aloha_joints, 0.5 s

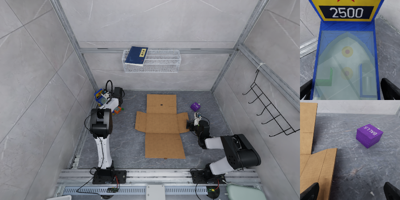R joints 7 88 18 44 8 1, 367 -282 58, 90 -3 -44, -1 -100 5, 94. L joints -3 124 93 -27 -41 -47, 518 401 88, 42 64 -64, 84 -54 1, 94. Camera -114 64 889, 64 -1 -77, 0 -100 1
[-0.051, 2.156, 1.622, -0.470, -0.714, -0.821, 1.00, 0.130, 1.541, 0.312, 0.772, 0.134, 0.015, 1.00]

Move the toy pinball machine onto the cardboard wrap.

[-0.043, 2.155, 1.598, -0.445, -0.685, -0.804, 1.00, 0.130, 1.541, 0.312, 0.772, 0.134, 0.014, 1.00]
